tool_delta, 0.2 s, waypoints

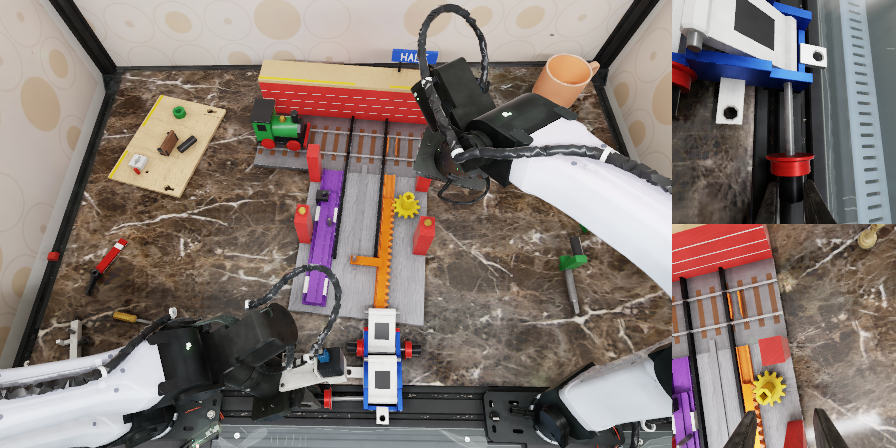R 157 540 365, 5 88 47, 95 10 -29, 39. L -56 673 30, 59 77 -24, 1 -31 -95, 16. Camera 702, -2 90 44, 100 3 0

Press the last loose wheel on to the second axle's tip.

R527519516499503501499 L501500500503500501484
